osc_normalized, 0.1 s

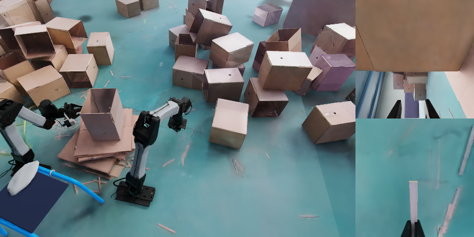R 381 -454 91, 8 2 -100, -1 -100 -2, 5. L 358 131 172, 44 -90 0, 0 0 -100, 28. Camera -362 -605 1079, 64 13 -76, 20 -98 1

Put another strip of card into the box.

[-0.030, 0.086, 0.105, 0.022, -0.024, 0.004, 1.00, 0.000, 0.000, 0.000, 0.000, 0.000, 0.000, 0.40]
